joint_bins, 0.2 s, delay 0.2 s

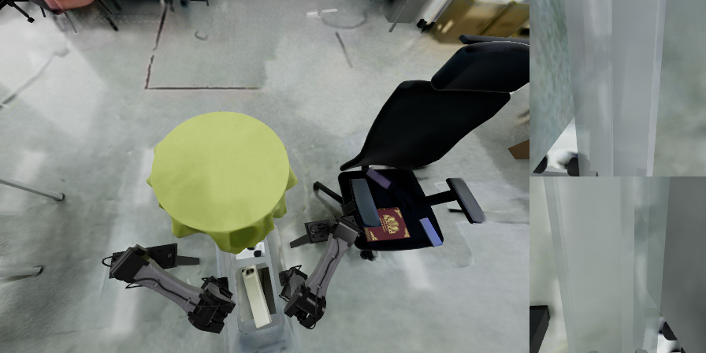R joints 142 199 81 33 4 -41, -175 -201 276, -3 11 -99, -2 99 11, 22. L joints -130 198 83 33 -3 48, -152 152 277, -6 -13 -99, -3 99 -13, 23. Camera -66 -1 1473, 40 -14 -90, -16 -98 8

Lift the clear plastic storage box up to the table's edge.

128 128 128 128 128 128 0 128 128 128 127 128 128 0
